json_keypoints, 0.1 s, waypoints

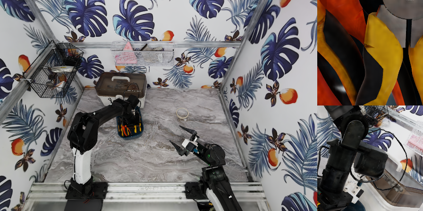R 195 -149 259, 57 81 15, 66 -56 50, 80. L 370 88 43, 7 -16 -99, 12 -98 17, 27. Camera -119 -64 882, 62 0 -79, 0 -100 0
{"right": {"points": [126.4, -246.1, 241.2, 161.6, -121.2, 233.8, 227.7, -176.7, 283.7]}, "left": {"points": [361.8, 107.2, 160.8, 372.5, 65.0, 46.5, 366.8, 111.3, 38.7]}}

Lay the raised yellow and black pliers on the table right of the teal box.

{"right": {"points": [126.7, -246.4, 241.3, 161.7, -121.5, 234.0, 227.7, -176.7, 283.8]}, "left": {"points": [363.0, 107.3, 156.6, 373.2, 67.0, 41.7, 367.5, 112.0, 34.6]}}
